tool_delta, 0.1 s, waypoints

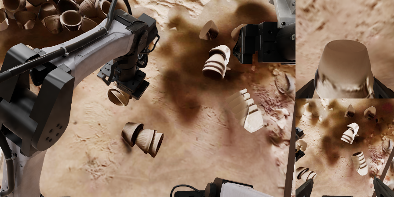R 249 379 278, -4 89 45, 100 1 5, 92. L -29 637 307, -5 99 -8, 86 1 -51, 86. Camera 681, 7 91 40, 100 -7 0

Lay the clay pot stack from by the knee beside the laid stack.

R500500500 L501500494500500500501
